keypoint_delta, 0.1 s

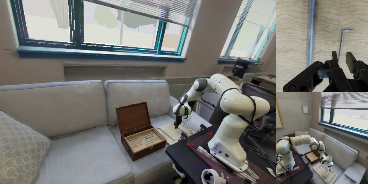R 590 941 1186, 3 100 -9, -78 -3 -62, 19. Camera 991, 7 43 90, 99 -16 0

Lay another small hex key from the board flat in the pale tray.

R497510505494499493500498500
